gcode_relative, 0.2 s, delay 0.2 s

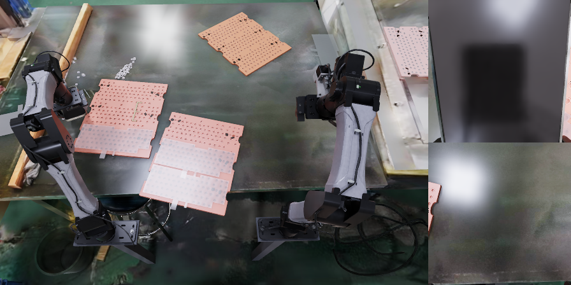R 273 -358 307, 47 -1 -88, -1 -100 0, 92. L 426 469 132, 17 11 -98, 45 -89 -2, 79. Camera -194 -45 932, 51 -2 -86, -2 -100 1

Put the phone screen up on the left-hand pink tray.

T2 G91 G1 X5.0 Y-20.0 Z-2.4 A-0.3 B1.1 C-5.0 S37.9
